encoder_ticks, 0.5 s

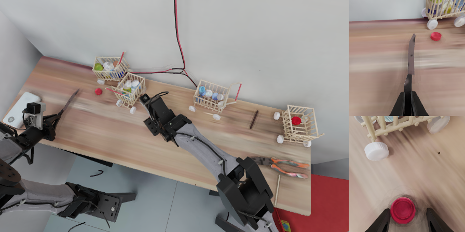R joints 54 141 112 -26 0 -1, 355 180 19, 33 46 -83, 81 -58 0, 53. L joints 65 98 37 5 52 51, 253 550 50, 85 -2 -52, -4 -100 -2, 10. Camera 109 33 751, 35 9 -93, 25 -97 0
2663,3653,3321,1751,2051,2035,53,2787,3160,2470,2107,2643,2628,10

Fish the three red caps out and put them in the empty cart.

2664,3653,3321,1750,2051,2035,53,2790,3177,2470,2092,2654,2639,0
